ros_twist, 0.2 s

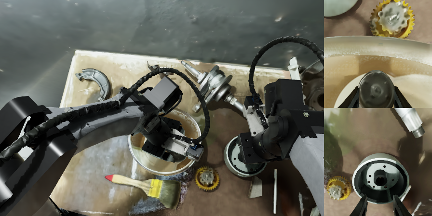R 264 -187 87, 6 2 -100, 34 -94 0, 40. L 238 -9 20, -15 -50 -85, -96 29 0, 48. Camera 93 -5 700, 35 8 -93, 22 -97 0

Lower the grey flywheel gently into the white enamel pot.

right_twist: {linear: {x: 0.000, y: 0.000, z: 0.000}, angular: {x: 0.00, y: 0.00, z: 0.00}}
right_gripper: {position: 0.039}
left_twist: {linear: {x: 0.012, y: 0.013, z: 0.117}, angular: {x: -0.01, y: 0.00, z: 0.00}}
left_gripper: {position: 0.003}
